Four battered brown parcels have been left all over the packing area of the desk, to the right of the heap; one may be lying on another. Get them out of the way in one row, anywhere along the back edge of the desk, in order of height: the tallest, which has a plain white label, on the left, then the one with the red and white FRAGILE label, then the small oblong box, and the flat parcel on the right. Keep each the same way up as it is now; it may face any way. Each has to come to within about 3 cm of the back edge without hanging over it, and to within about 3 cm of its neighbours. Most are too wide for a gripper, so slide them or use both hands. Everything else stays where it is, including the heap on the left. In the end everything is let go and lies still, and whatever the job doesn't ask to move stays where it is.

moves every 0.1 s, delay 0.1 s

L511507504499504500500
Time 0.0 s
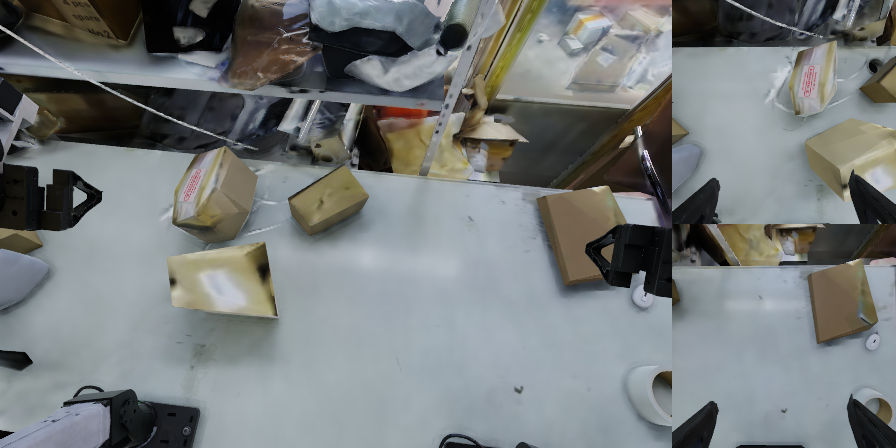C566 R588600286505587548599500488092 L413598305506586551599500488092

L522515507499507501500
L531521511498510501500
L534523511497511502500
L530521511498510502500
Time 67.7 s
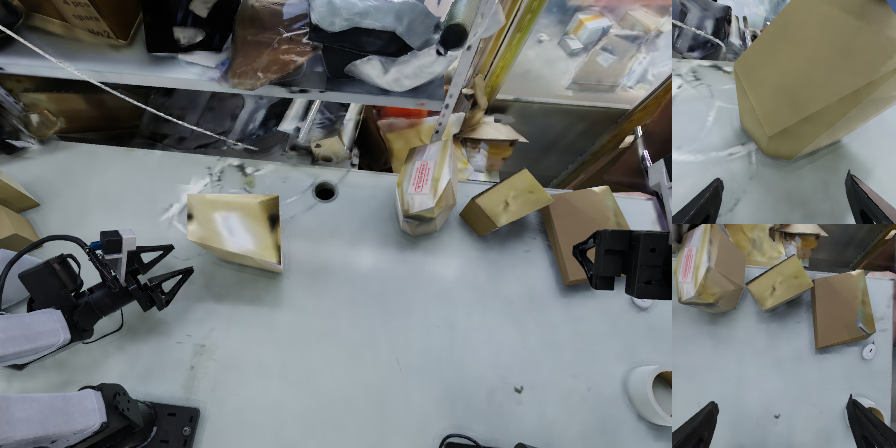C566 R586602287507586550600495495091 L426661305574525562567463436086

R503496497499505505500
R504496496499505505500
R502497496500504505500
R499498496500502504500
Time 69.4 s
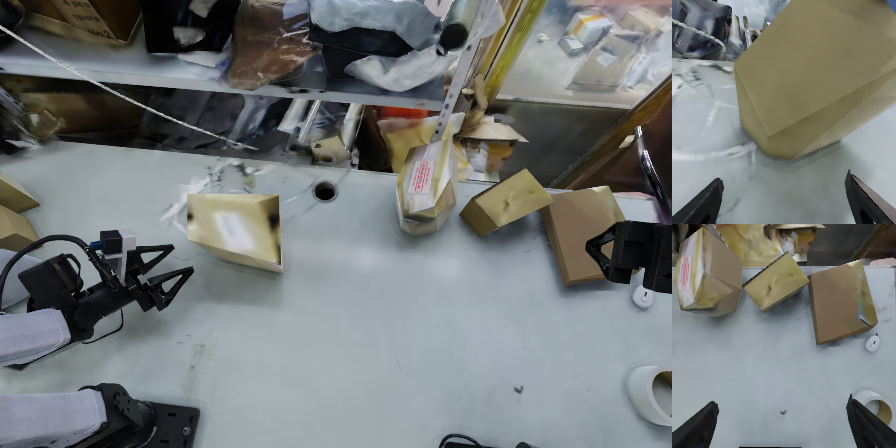C566 R588601287505587548599501488091 L426661305574525562567463436086

R498499498
R498499498
R498499498
R499499498
R499499498
R499499498
R499499498
R499499498
R499499498
R499499498
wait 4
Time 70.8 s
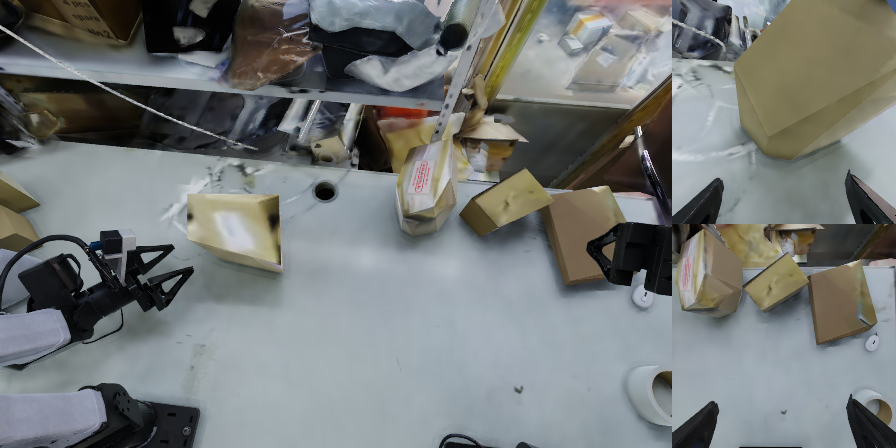C566 R588600287505587549599500488091 L426661305574525562567463436086

hold
L511500507
L522499514501502499500
L531504515494501496500
L532512512487499494500
L528513512487497495500
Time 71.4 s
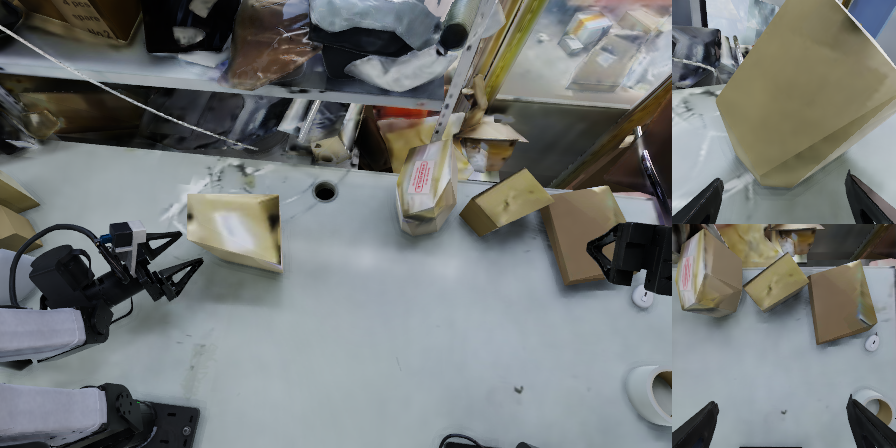C566 R588600287505587549599501488091 L432657310576520562565473429086

L525513513488495497500
L528513515489495498500
L533511517491496499500
L536510520492496499500
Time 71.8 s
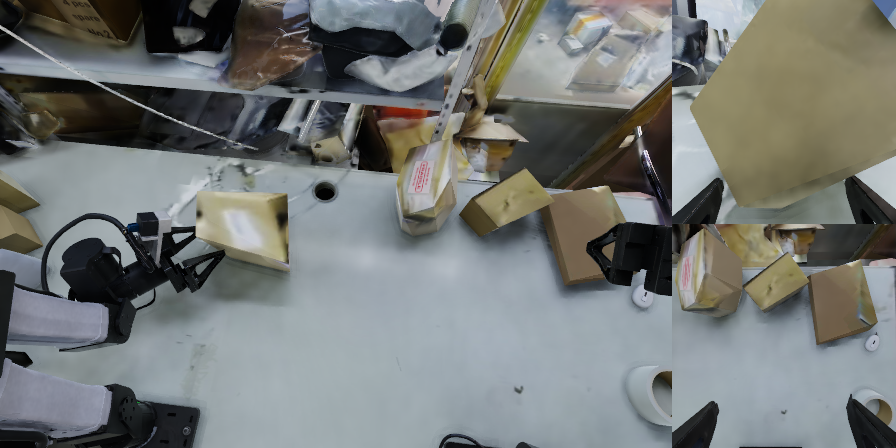C566 R588600287505587549599501488091 L442658313577522560564467430086

L536507524495495500500
L526505523496495500500
L526504524497494500500
L530502526499494500500
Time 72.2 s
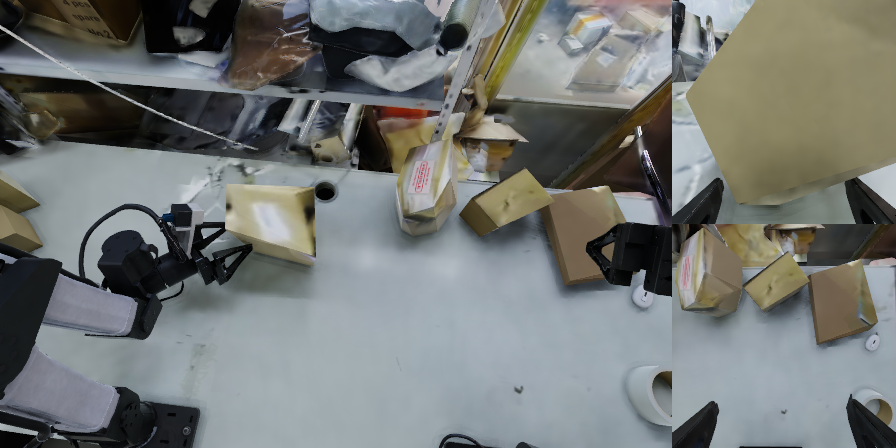C566 R588600287505587549599501488091 L454660317578524558563464431086

L527502524499495501500
L528502524499495501500
L529502524499495501500
L527503522499496501500
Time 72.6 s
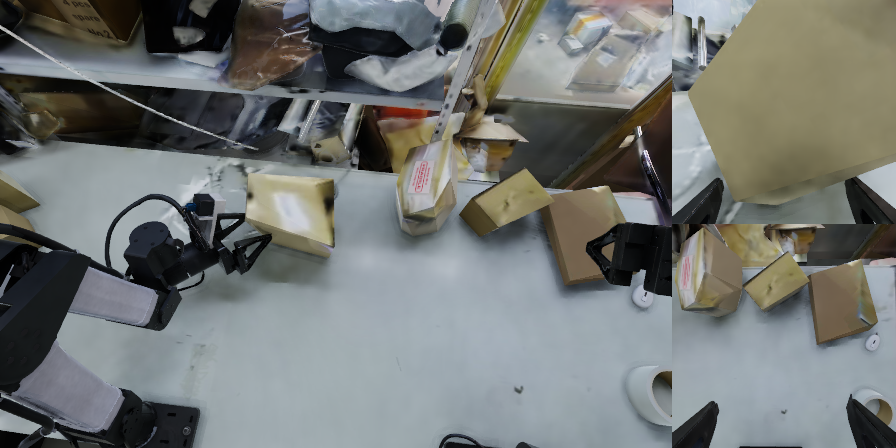C566 R588600287505587549599501488091 L463660322577524559563464432086

L523504520499495501500
L520505519499495501500
L520506517499495501500
L517505516499496501500
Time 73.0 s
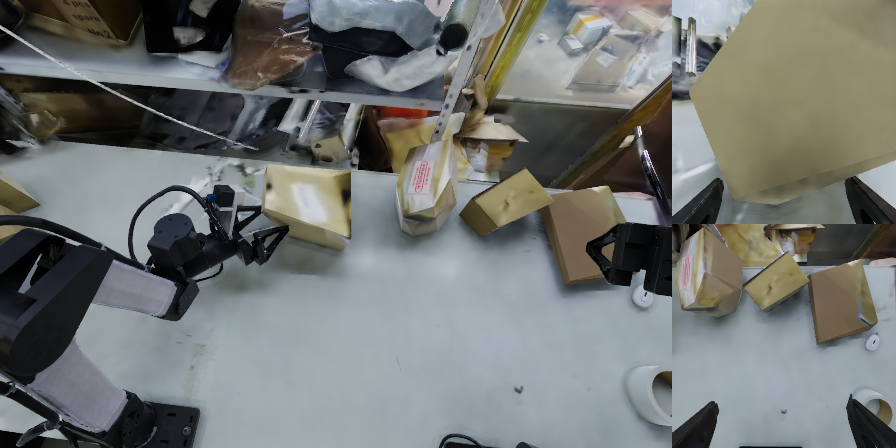C566 R588600287505587549599501488091 L471660326576524560564464433086

L512505512499496501500
L510505512499497501500
L511505511499497501500
L513505511499497501500
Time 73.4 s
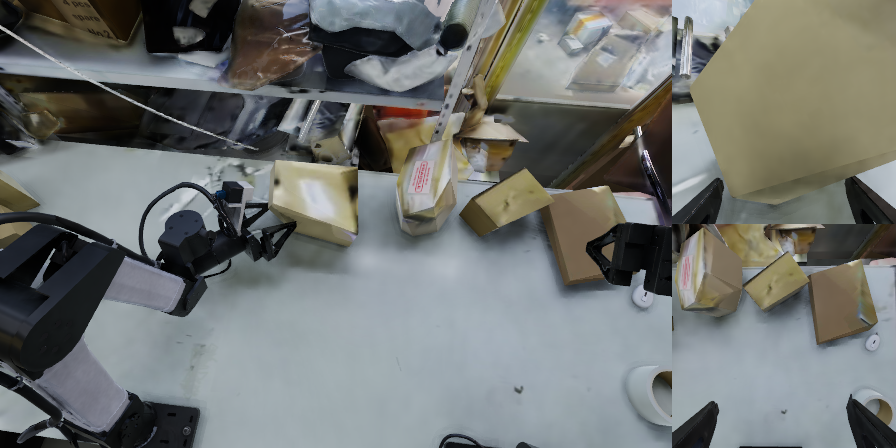C566 R588600287505587549599501488091 L473660328576524560565463433086

L513505511499497501500
L513505511499497502500
L511505510499497502500
L509504508
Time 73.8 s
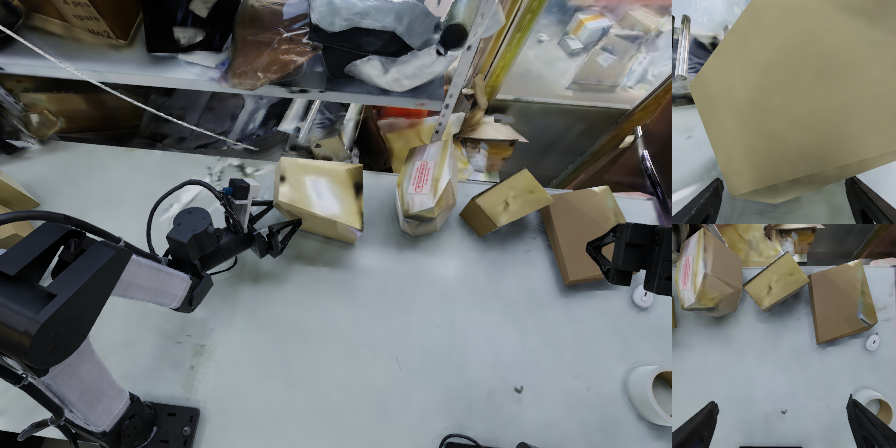C566 R588600287505587549599501488091 L476661329575525561565463434086

L507504507
L506504507
L506504507
L506504507
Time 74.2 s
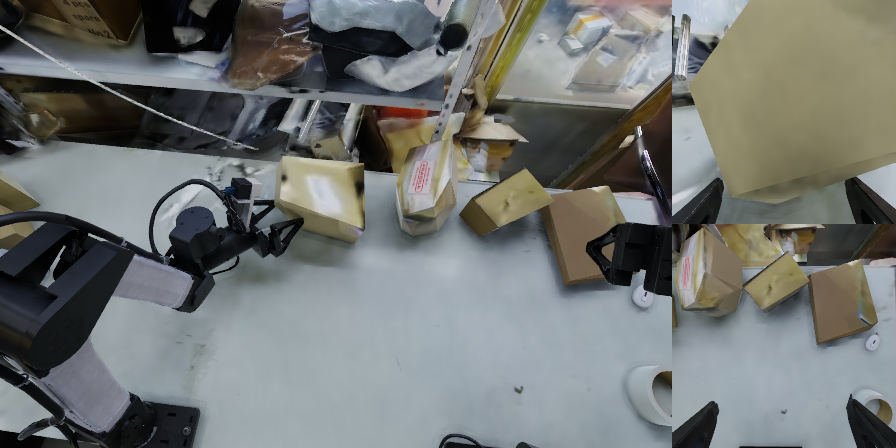C566 R588600287505587549599501488091 L476661330575525561566463434086

L506504507
L506504507
L504504505
L501503503
L500502502
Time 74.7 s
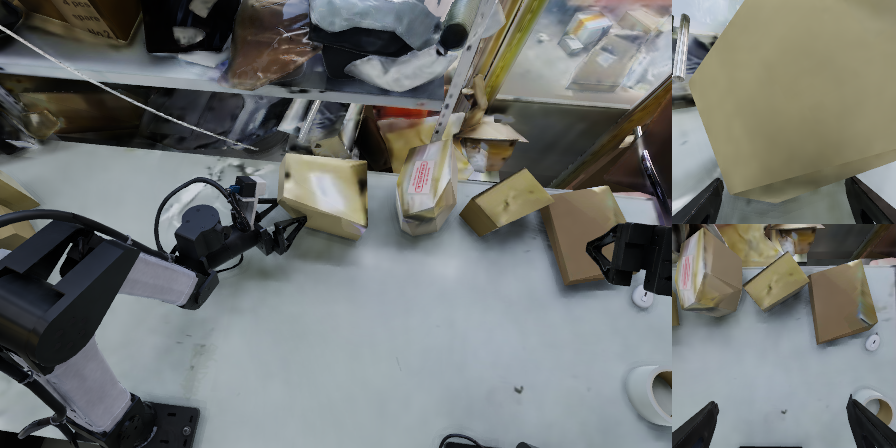C566 R588600287505587549599501488091 L478661331574525562567464435086

L500502502
L499502501
L499502501
L499501501
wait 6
L508499502500501499500
L517497503501502499500
L522498506
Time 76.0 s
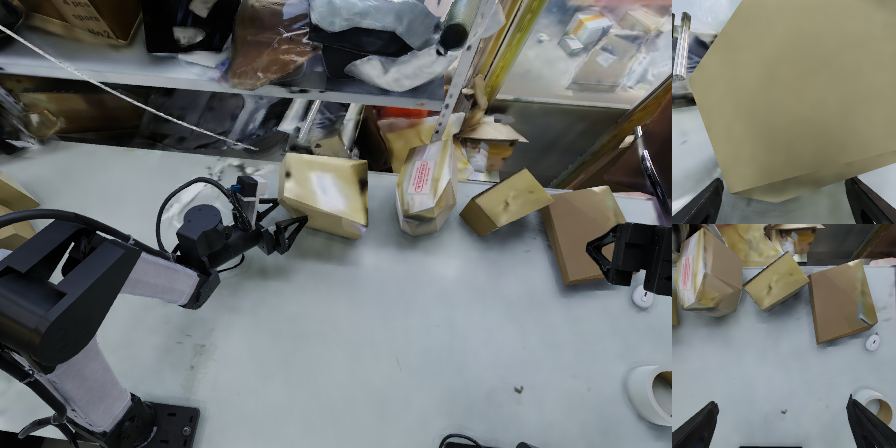C566 R588600287505587549599501488091 L478662332574526562567464435086

L522498506
L519499505500501499500
L513499503
L511500502
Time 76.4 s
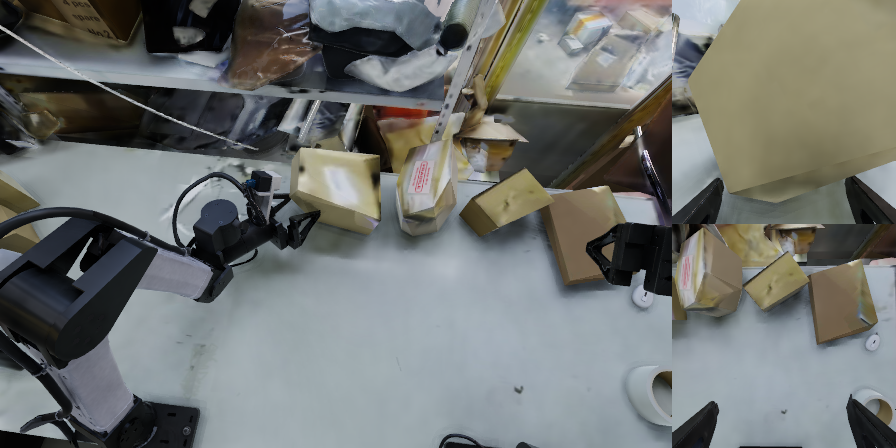C566 R588600287505587549599501488091 L484662334574525563567464435086

L510500502500500500500
L511500502
L511500501
L511500502
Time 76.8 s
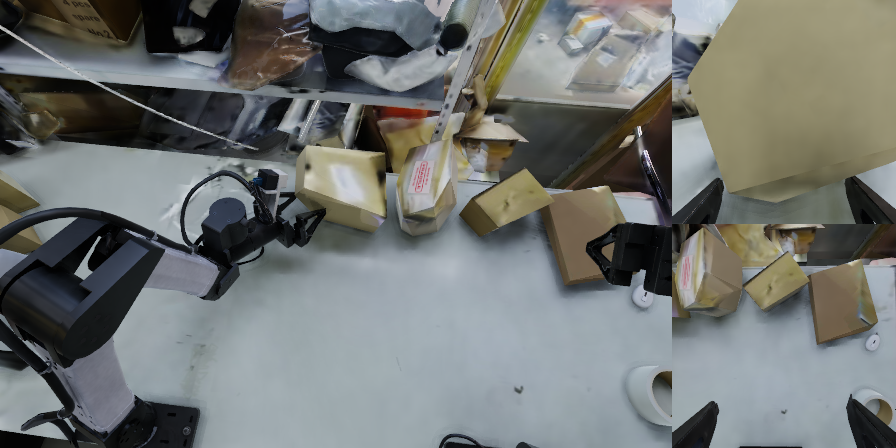C566 R588600287505587549599501488091 L487662335573526563568464436086

L511500502
L509500500
L506499499
L504500498
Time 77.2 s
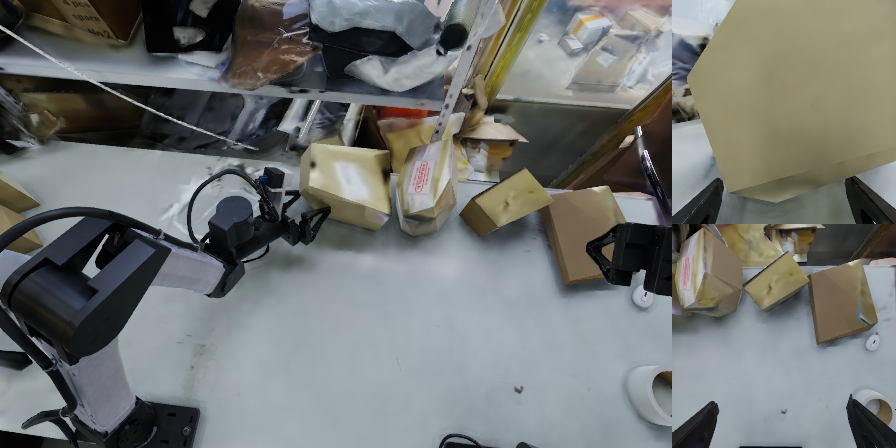C566 R588600287505587549599501488091 L489662336573526563568465436086

L504500498
L504500498
L504500498
L504500498
L503500498
L503499498
L502499499
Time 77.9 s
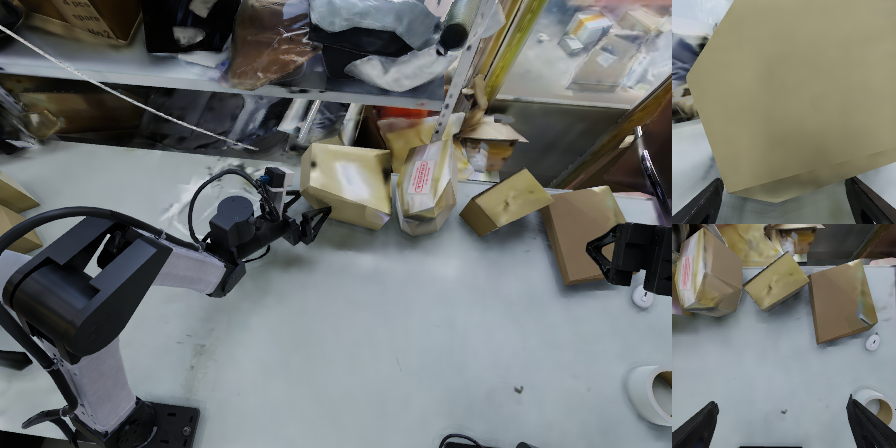C566 R588600287505587549599501488091 L489662336573526563568464436086

L502499499
L502499498
L502499499
L501499498
L501499498
L502499498
L502499498
L502499498
L501499499
L501499499
L501499498
L501499499
L501499498
L501499499
L501499499
L494498497
L486496495
L477489489498499502500
L472482482496498505500
L461464481497495507505
L453452482498493509505
L444448482498491511500
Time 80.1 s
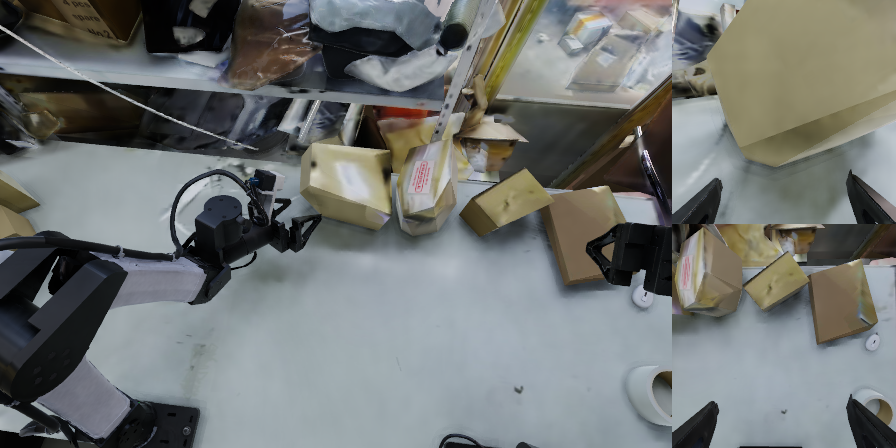C566 R588600287505587549599501488091 L482659330570538561572462441089

L442447484498490512500
L441449485498489513500
L443447488499489513500
L444440493501490513500
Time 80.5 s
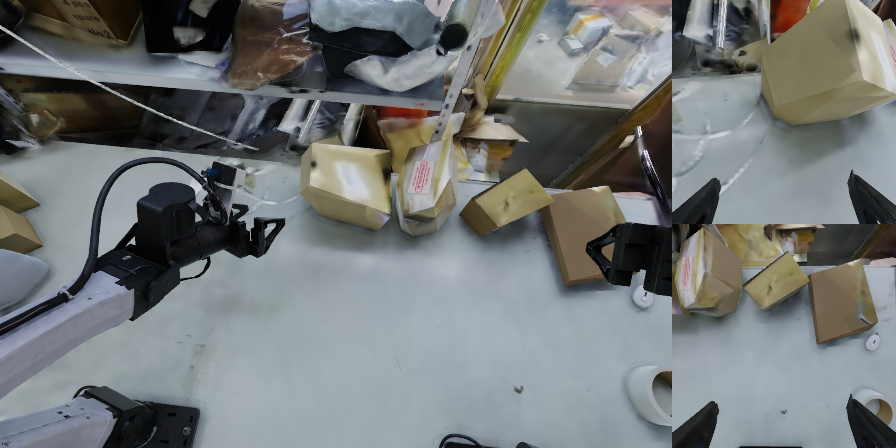C566 R588600287505587549599501488091 L465646320557557559582466454091

L444438493501490513500
L444441492500490513500
L444443491500491514500
L443445490499491515500
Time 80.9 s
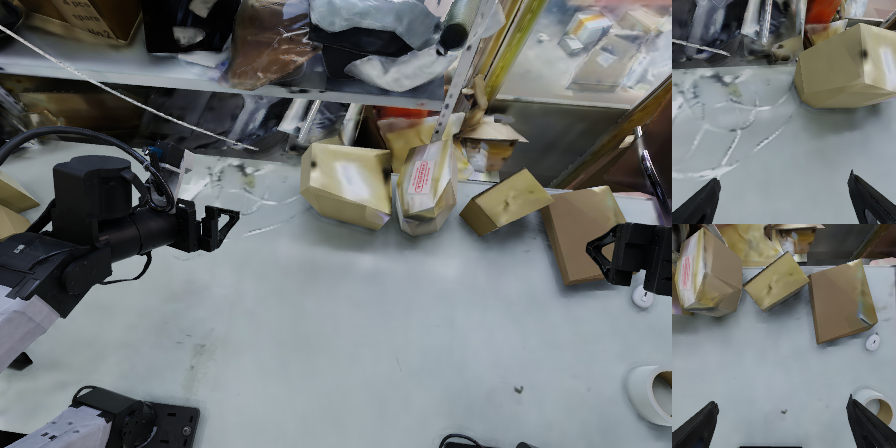C566 R588600287505587549599501488091 L448629315541570558591474467091

L443446490499491515500
L443447489498492515500
L443449488497492516500
L443453488495492516500
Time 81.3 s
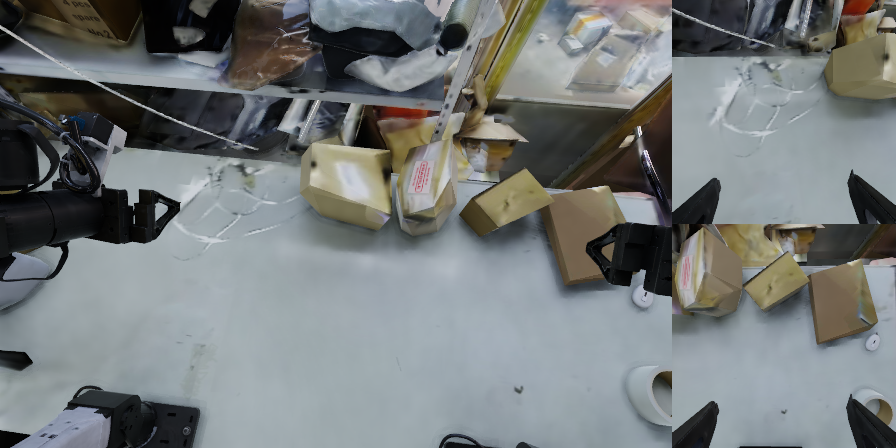C566 R588600287505587549599501488091 L430612309525580554597484479091

L442454488495492517500
L459469494498495513500
L476485499501499509500
L489498498501501505500
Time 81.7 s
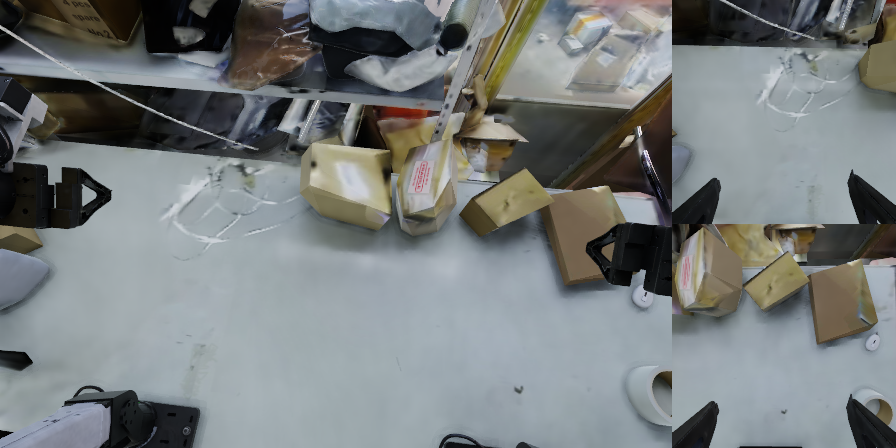C566 R588600287505587549599501488091 L416599305509586550599497488091

L492500497
L493500497
L493500497
L493500497
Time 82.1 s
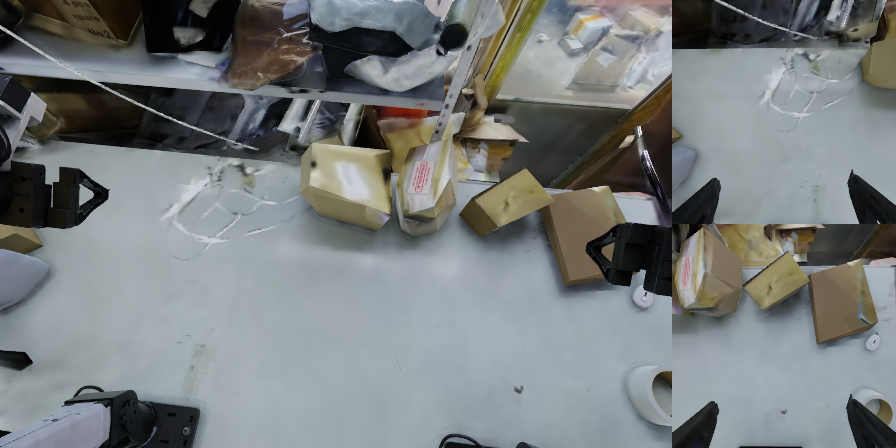C566 R588600287505587549599501488091 L416598305509586550599498486091

L493500497
L493500497
L495500497
L497500497
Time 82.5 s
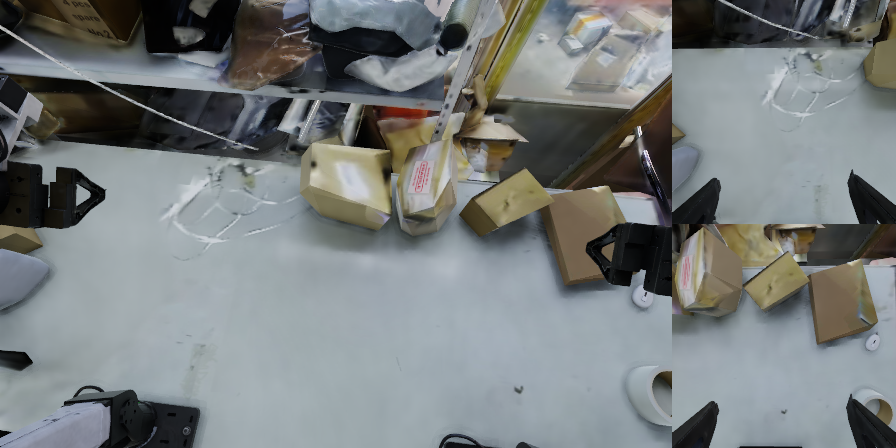C566 R588600287505587549599501488091 L414598305507586550599499487091

L499500497
L499501498
L500502499
L500502499
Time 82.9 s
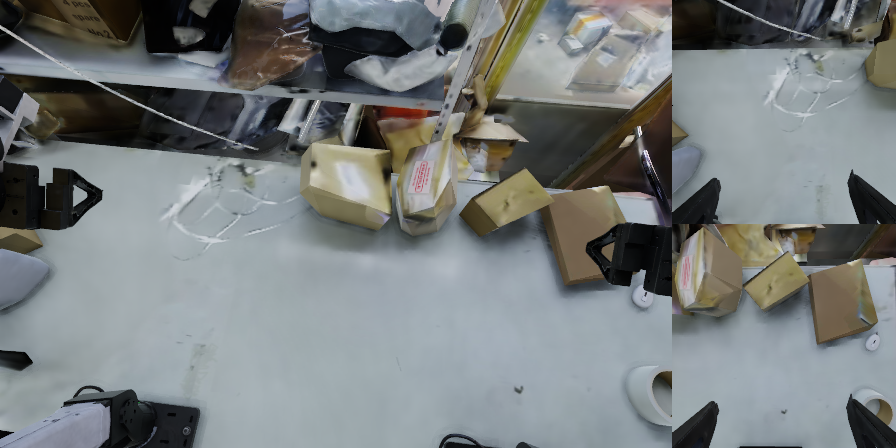C566 R588600287505587549599501488091 L414598305507586551599500487091

L500502499
L500502499
L500502499
L500502499
L500502499
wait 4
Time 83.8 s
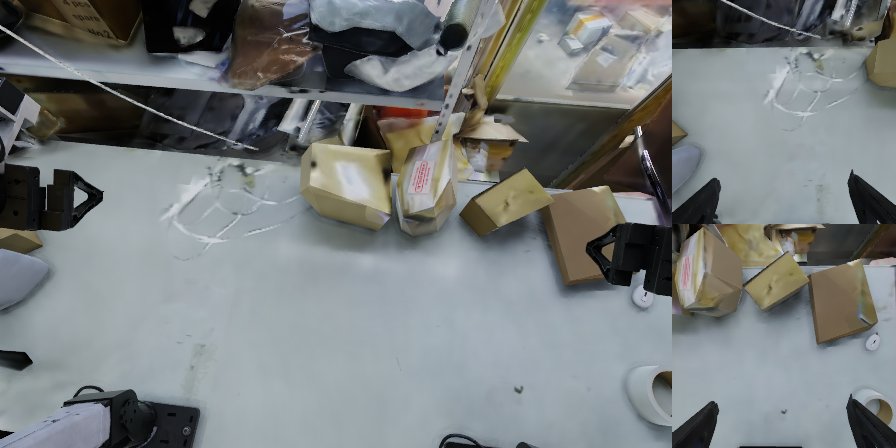C566 R588600287505587549599501488091 L414598305507586551599500487091

hold
hold
hold
hold
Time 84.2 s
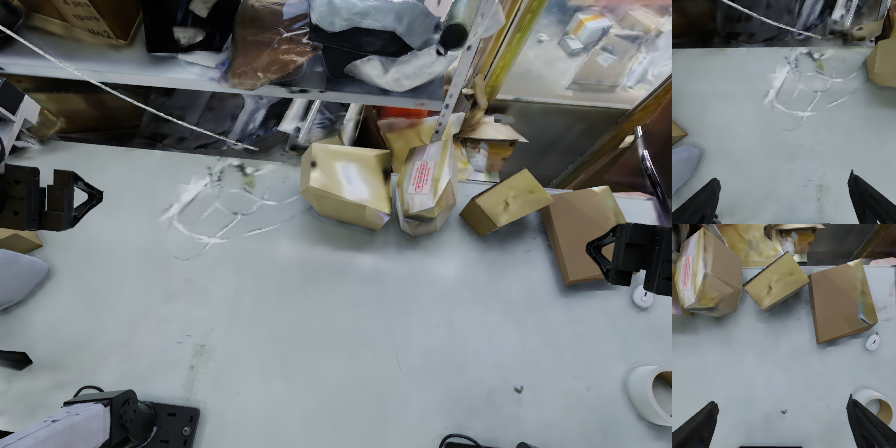C566 R588600287505587549599501488091 L414598305507586551599500487091

hold
hold
hold
hold
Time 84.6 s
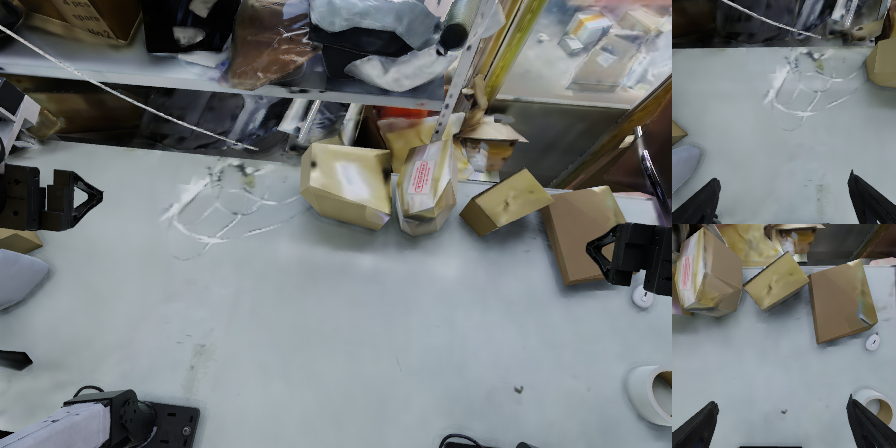C566 R588600287505587549599501488091 L414598305507586551599500487091

hold
hold
hold
